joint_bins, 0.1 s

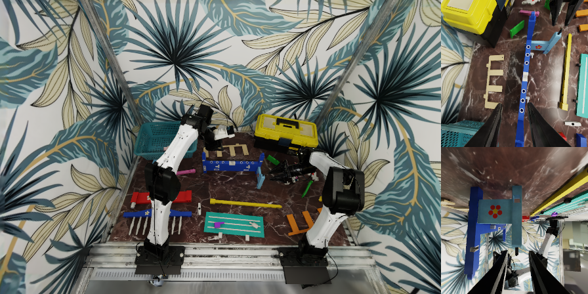R joints -8 109 75 -68 -60 76, 328 -200 134, 1 87 -49, -100 1 -1, 36. L joints -22 122 128 -71 26 57, 434 55 233, 19 -55 -81, -98 -14 -14, 42. Camera -114 68 893, 63 -1 -78, 0 -100 2

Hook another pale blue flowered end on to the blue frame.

128 128 128 128 128 128 100 132 124 130 126 127 126 115
